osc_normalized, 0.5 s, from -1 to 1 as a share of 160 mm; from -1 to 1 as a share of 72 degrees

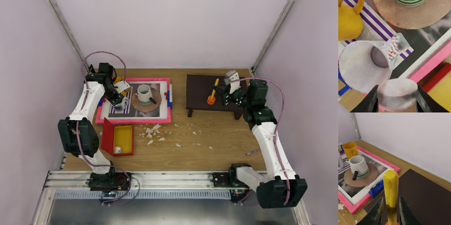R 330 -193 323, 75 59 -30, 62 -78 0, 10. L 370 281 168, 29 -7 -95, -71 -68 -17, 28. Camera -173 16 950, 51 0 -86, 0 -100 0

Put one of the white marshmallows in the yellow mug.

[0.000, 0.000, 0.000, 0.000, 0.000, 0.000, 1.00, 0.516, 0.129, -0.044, -0.114, -0.028, 0.175, 0.45]
